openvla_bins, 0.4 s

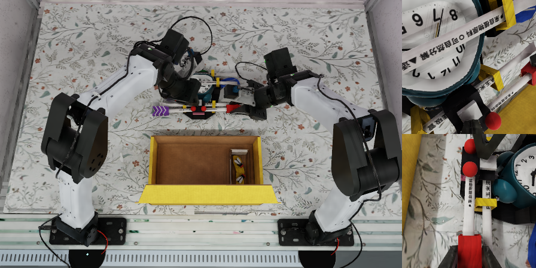R 95 -75 880, -68 19 70, -2 -97 25, 26. L -17 -93 872, 49 33 81, 79 21 -57, 0. Camera 867, 1 -31 -95

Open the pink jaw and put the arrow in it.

128 128 126 128 128 128 42 128 129 128 127 127 128 0
